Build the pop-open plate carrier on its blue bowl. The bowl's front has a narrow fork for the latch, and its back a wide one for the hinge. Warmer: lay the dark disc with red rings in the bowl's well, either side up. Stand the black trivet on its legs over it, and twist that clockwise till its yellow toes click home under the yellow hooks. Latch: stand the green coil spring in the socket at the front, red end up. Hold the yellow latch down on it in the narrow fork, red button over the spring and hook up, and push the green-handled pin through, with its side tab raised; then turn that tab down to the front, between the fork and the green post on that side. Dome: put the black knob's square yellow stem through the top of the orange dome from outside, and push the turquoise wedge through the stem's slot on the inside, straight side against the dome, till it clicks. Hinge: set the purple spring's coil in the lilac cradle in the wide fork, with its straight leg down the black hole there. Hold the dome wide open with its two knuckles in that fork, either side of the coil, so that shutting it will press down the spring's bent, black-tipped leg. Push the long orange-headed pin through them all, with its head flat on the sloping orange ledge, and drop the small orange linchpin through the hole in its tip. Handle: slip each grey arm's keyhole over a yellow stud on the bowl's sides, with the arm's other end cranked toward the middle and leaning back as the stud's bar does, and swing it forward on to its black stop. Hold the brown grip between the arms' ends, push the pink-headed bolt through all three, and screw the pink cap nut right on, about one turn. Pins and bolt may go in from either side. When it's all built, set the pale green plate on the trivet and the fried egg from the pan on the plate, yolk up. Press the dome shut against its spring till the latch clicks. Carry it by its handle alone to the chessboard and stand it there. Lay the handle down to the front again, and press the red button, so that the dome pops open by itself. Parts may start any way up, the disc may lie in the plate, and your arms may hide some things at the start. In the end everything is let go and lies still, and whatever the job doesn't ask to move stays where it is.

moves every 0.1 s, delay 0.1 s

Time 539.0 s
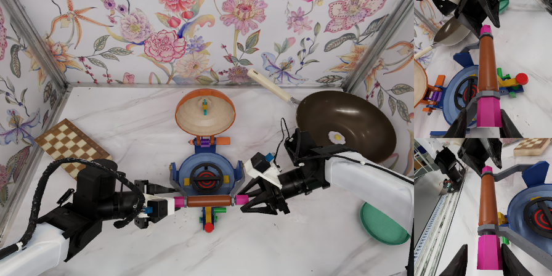C555 R522643305412542479492531595040 L486643305587542527506545411038

R501503507527502499500 L501499492466501497500
R501501509527502499500 L501498492466501497500
R501501508527502499500 L501498491467501497500
R501500508528502499500 L501497491467502497500
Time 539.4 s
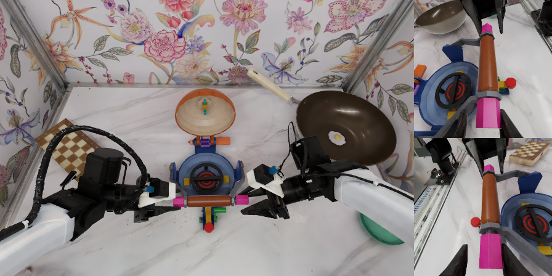C555 R522643304411545490492506599040 L486644305587548513507513401038

R501500508528503500500 L500495491467501497500
R501500509529503500500 L500495492467501496500
R500499509529502500500 L500494491467501496500
R500498509529502500500 L501493491467501496500
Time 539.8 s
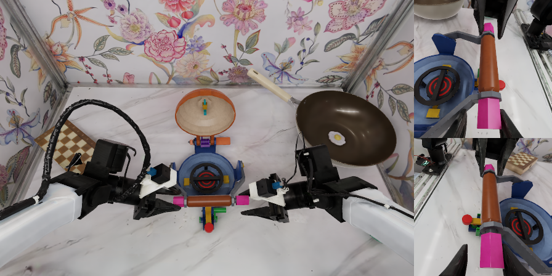C555 R523644304411545502493482598040 L486644305588548500508485401038

R500497509529502500500 L501493492467501496500
R501496509530502501500 L501494492467500497500
R501495509530502501500 L501494492467500497500
R500495508530503501500 L501494492467500497500
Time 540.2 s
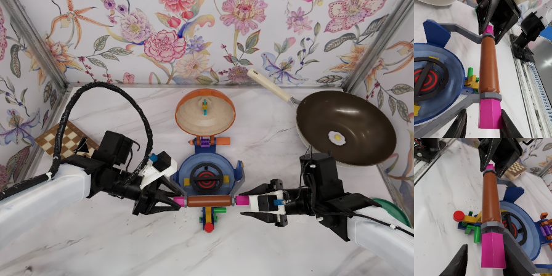C555 R523644304411543511493462592040 L486644305588545488508461408038

R500494508530503501500 L501493493467500496500
R500493508530503502500 L500492494467500496500
R500493507530502502500 L500491495467499496500
R500492507530502502500 L499490496468499496500
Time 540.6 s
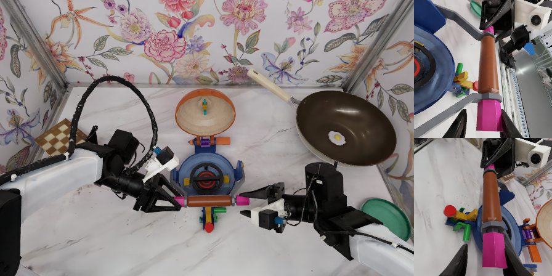C555 R523645304410538522494441580040 L487645304589539475507435424038

R501491506530502502500 L499489497469499496500
R501491505523502502500 L499489498477498497500
R500491505516502501500 L499489499485498497500
R500491504510502501500 L499489500492498497500
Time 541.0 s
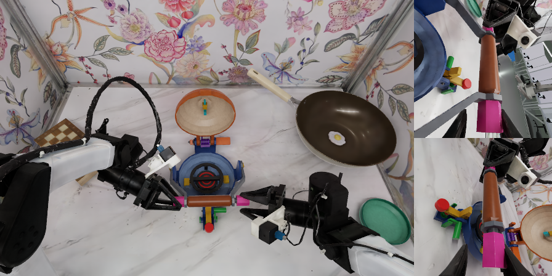C555 R523645304410532529494424565040 L487645303589531466507418443038

R501492504508503501500 L499490501494498497500
R502493505507503501500 L500491500494498497500
R502493505506504501500 L500491500494498497500
R502494505505503501500 L500492500494499497500
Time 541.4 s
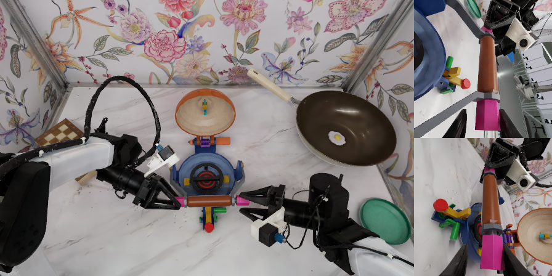C555 R523644304410530530495422562040 L487644303589529466506417444038

R501496504503502501500 L500494500496499498500
R501498503 L500496499497499499500
L500498498
L500499498
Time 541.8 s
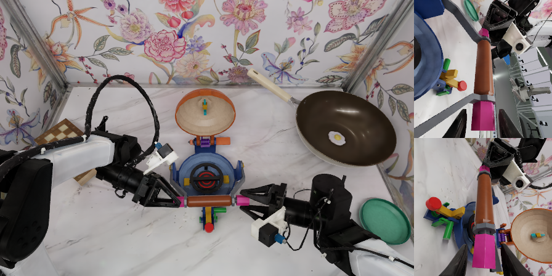C555 R523642305410528533496419559040 L487643304590526466505415447038

R500502500
R500502499
R500502499
R500502500
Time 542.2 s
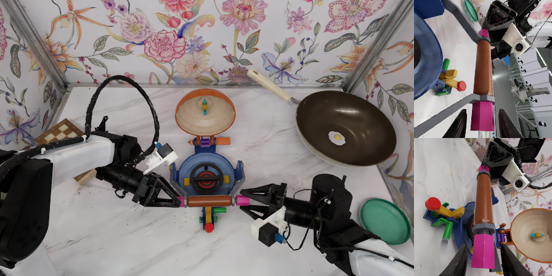C555 R523642305410528533496419559040 L487643304590526466505415448038

hold
hold
hold
hold
